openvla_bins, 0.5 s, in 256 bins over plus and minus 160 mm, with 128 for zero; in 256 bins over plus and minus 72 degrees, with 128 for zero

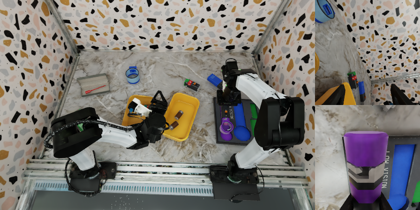R 328 -4 869, 15 40 90, 98 3 -18, 35. L -2 -33 784, 7 -82 57, 28 -53 -80, 65. Camera 842, -2 -50 -87

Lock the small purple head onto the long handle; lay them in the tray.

128 136 136 127 128 129 58 129 128 129 128 128 129 177
